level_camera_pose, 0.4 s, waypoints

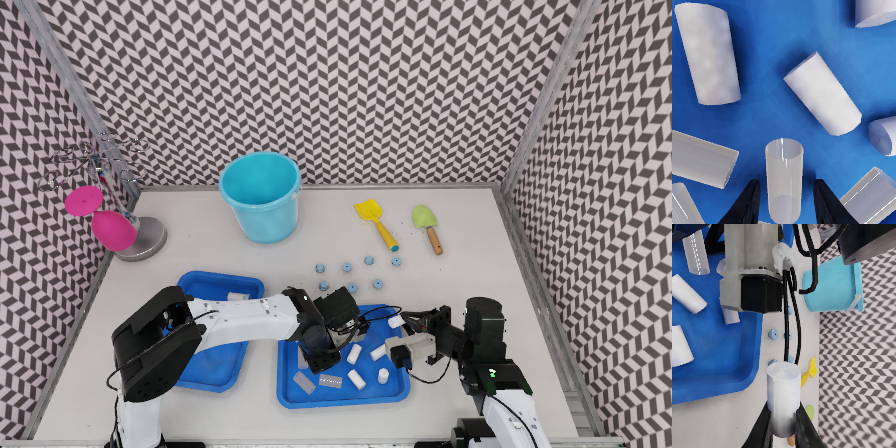R 135 747 361, -63 45 63, -9 -85 52, 16. L -37 863 326, 13 99 6, 41 0 -91, 39. Camera 881, -1 77 64, 100 1 0
R534687340437545563491415552016 L491716331513599506541500409039

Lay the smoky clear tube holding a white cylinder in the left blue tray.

R534687340437545563491415552013 L490716331513599505542500409039
